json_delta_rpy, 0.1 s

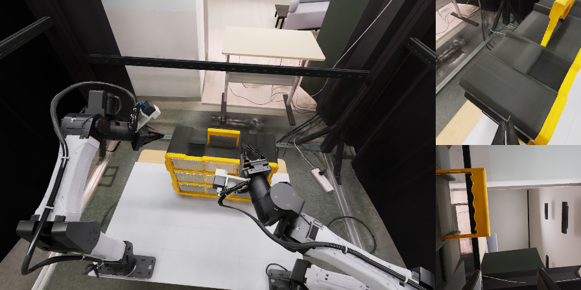R 259 -73 411, 94 34 9, -7 -6 100, 46. L 339 208 367, 45 -71 -55, -84 -54 0, 0. Camera -86 -14 859, 63 4 -77, 9 -100 2

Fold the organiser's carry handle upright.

{"right": {"position": {"x": -0.3, "y": -0.2, "z": -0.3}, "rotation": {"roll": 0.1, "pitch": -0.1, "yaw": 0.0}}}
